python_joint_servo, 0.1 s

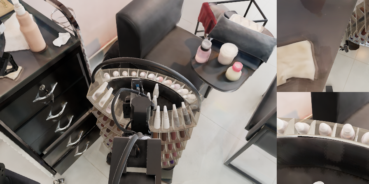R joints 17 104 39 43 -7 -3, 437 -73 779, 84 40 -37, 43 -90 0, 36. L joints 13 78 99 -85 5 11, 278 280 996, 45 1 -89, 2 -100 0, 92. Camera 6 -242 1522, 51 19 -84, 35 -94 0
right.servo_j([0.294, 1.819, 0.673, 0.751, -0.128, -0.050])
right.gripper.move(0.036)
left.servo_j([0.226, 1.369, 1.727, -1.475, 0.095, 0.190])
left.gripper.move(0.092)

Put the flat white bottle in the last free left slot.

right.servo_j([0.307, 1.882, 0.731, 0.772, -0.114, -0.045])
